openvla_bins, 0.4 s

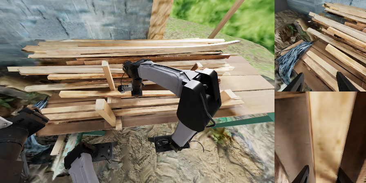R -9 17 545, -5 49 87, -6 -87 49, 47. L -380 81 257, -65 -34 69, 71 -59 38, 60. Camera 551, 5 -51 -86

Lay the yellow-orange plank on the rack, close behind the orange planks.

126 128 133 112 128 128 132 128 128 128 128 128 128 166
